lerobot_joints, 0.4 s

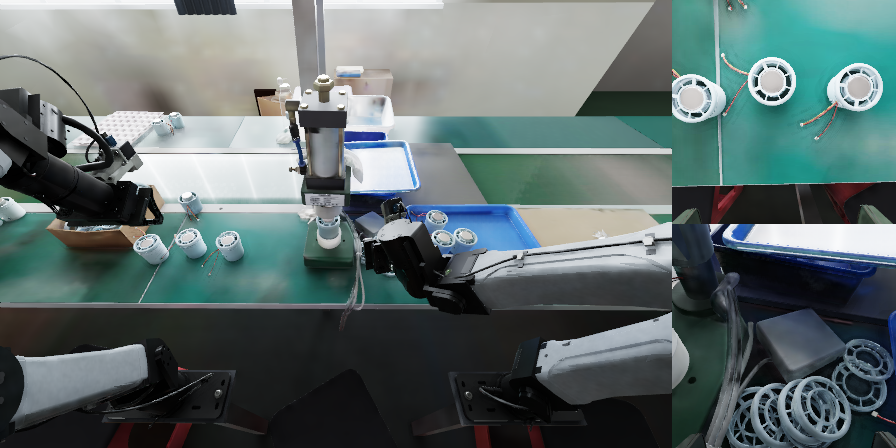R joints 52 80 29 15 36 21, 288 -98 109, 86 15 -49, 20 -98 5, 80. L joints 23 69 71 -70 10 22, 246 385 221, 40 -1 -92, 0 -100 1, 76. Camera -79 11 565, 67 0 -74, 1 -100 0
{"right_j1.pos": 52.1, "right_j2.pos": 80.4, "right_j3.pos": 28.8, "right_j4.pos": 14.8, "right_j5.pos": 36.3, "right_j6.pos": 20.6, "right_grip.pos": 87, "left_j1.pos": 23.4, "left_j2.pos": 68.8, "left_j3.pos": 70.7, "left_j4.pos": -70.4, "left_j5.pos": 9.8, "left_j6.pos": 21.6, "left_grip.pos": 82}

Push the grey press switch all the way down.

{"right_j1.pos": 36.9, "right_j2.pos": 88.5, "right_j3.pos": 45.7, "right_j4.pos": -2.2, "right_j5.pos": 11.1, "right_j6.pos": 9.4, "right_grip.pos": 87, "left_j1.pos": 23.4, "left_j2.pos": 68.8, "left_j3.pos": 70.7, "left_j4.pos": -70.4, "left_j5.pos": 9.8, "left_j6.pos": 21.6, "left_grip.pos": 82}
